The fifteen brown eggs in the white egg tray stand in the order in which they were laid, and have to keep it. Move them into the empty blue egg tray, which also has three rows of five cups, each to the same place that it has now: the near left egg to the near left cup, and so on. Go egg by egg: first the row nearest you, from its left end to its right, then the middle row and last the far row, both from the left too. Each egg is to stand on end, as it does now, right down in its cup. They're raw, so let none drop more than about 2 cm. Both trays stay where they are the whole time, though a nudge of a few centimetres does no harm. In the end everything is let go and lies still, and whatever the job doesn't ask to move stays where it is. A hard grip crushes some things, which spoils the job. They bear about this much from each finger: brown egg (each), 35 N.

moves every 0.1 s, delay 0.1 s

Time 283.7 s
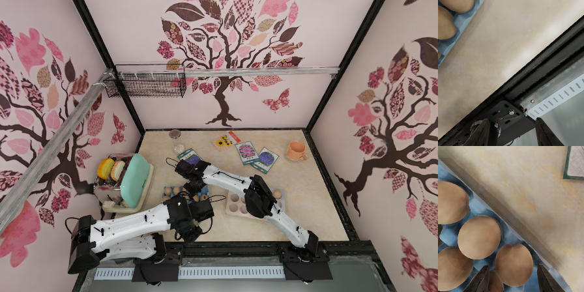C550 R467709352482596519569499572050 L470692294499600499571500429050

R500491500500499501500
R501483500501499502500
R502469500502500505500
R502456500503500507500
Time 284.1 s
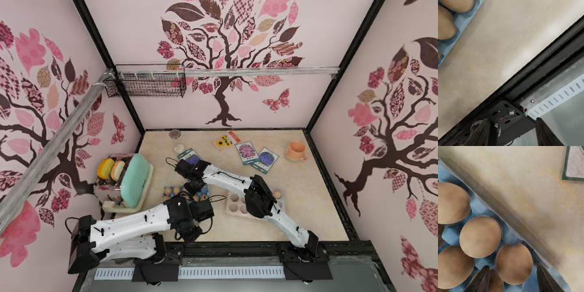C550 R467708352481596519569499572049 L470692294499600499571500429050

R514450499503500506500
R524446499503501505500
R536457498502499502500
R542470500501497500500
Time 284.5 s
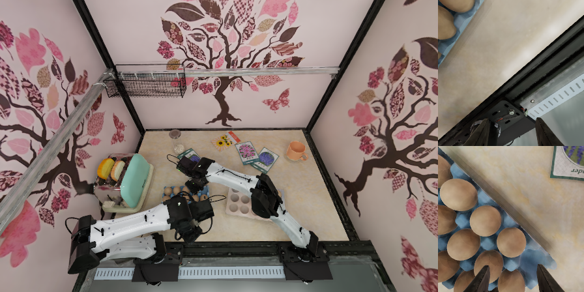C550 R471699351480596520569500572049 L470692294499600499571500429050

R546483502500496498500
R544489502500494498500
R542489501500493499500
R540487499501492501500
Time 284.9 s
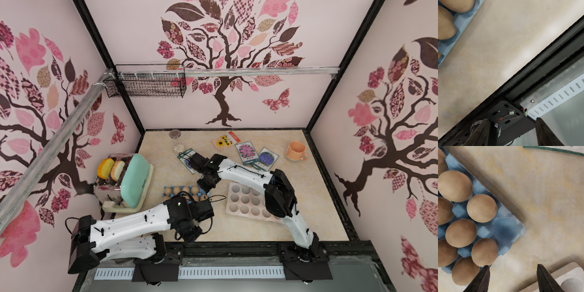C550 R486697350486597518569496573049 L470692294499600499571500429050

R540485499501493502500
R540485499501493502500
R540486500502494503500
R540489499501494503500
